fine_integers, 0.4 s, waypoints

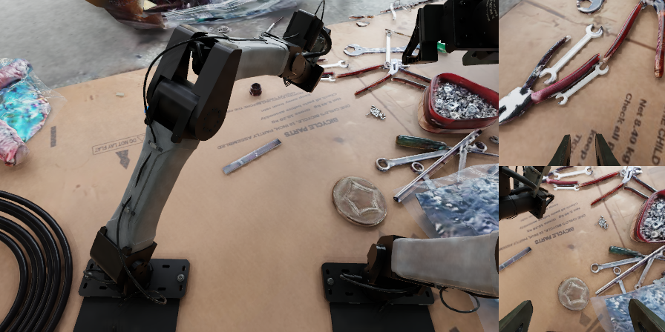R 270 -265 307, 48 2 -88, 3 -100 -1, 92. L 522 -142 60, 58 -43 -70, -61 -79 -3, 25. Camera -78 11 549, 53 1 -85, 2 -100 0
26993,-26502,30744,-30276,-412,-7724,9220,52220,-14229,5968,25467,-8896,10917,2521

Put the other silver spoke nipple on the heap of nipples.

26989,-26500,30766,-30273,-413,-7737,9220,54463,2915,8681,27617,-6230,10164,2578
